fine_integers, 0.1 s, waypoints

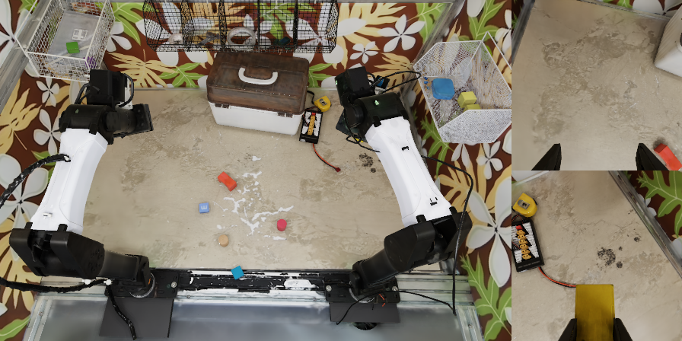R 355 -286 274, 48 -34 -81, -51 -86 6, 28. L 368 303 278, 60 7 -80, 20 -98 6, 54. Camera -134 -34 925, 48 3 -87, 2 -100 -2
35517,-28619,27442,27016,-7058,8557,2790,36793,30275,27764,-29598,-3252,-9987,5381

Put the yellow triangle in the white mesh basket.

39512,-32564,32615,24808,-8538,10827,0,33155,27110,22831,-30820,-3496,-7297,5440
